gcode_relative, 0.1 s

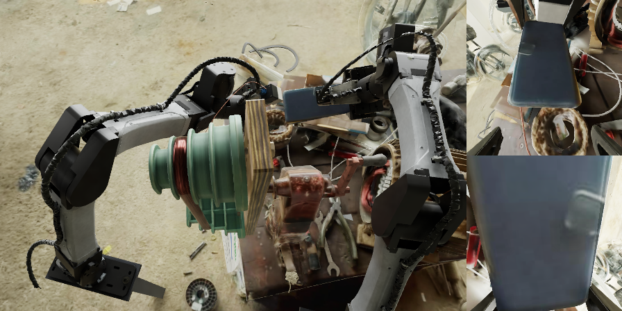R 527 -214 177, 42 20 -88, 81 35 47, 75. L 460 -31 158, 45 -79 -42, -88 -34 -32, 93. Camera -10 -48 790, 45 11 -89, 24 -97 0

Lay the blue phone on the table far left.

T1 G91 G1 X0.0 Y0.5 Z-0.5 A0.0 B0.0 C0.0 S34.6
